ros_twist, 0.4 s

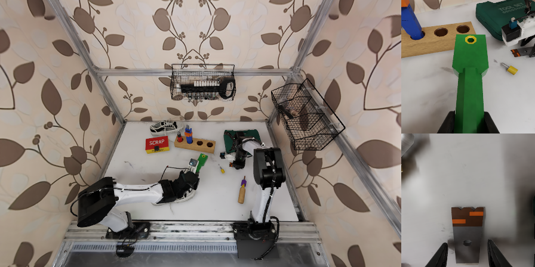R 357 -271 18, 1 0 -100, 97 -23 1, 45. L 254 -16 122, 75 -36 -55, -43 -90 0, 28. Camera -123 -57 912, 63 1 -77, 1 -100 -1

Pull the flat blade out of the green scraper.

right_twist: {linear: {x: 0.000, y: -0.001, z: 0.041}, angular: {x: 0.00, y: 0.00, z: 0.00}}
right_gripper: {position: 0.046}
left_twist: {linear: {x: 0.000, y: 0.000, z: 0.000}, angular: {x: 0.00, y: 0.00, z: 0.00}}
left_gripper: {position: 0.000}
